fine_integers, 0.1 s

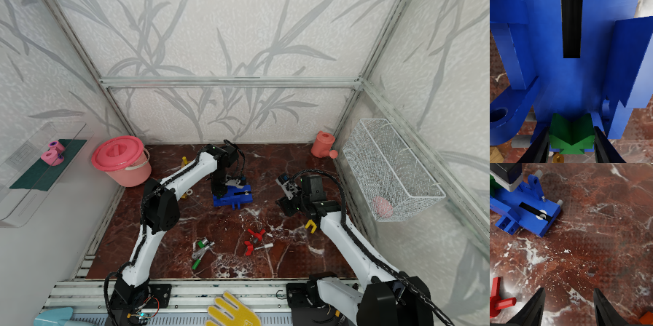R 309 -210 127, 55 39 -74, 58 -82 0, 50. L 379 53 68, -1 6 -100, -99 -12 0, 38. Camera -53 -57 797, 64 0 -77, 0 -100 0
30851,-21018,12722,-26138,-8348,-10104,4962,37889,5291,6791,-23231,20564,770,3833

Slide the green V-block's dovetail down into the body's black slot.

30839,-21017,12730,-26141,-8349,-10083,4946,37973,5223,6613,-23257,20539,464,2752
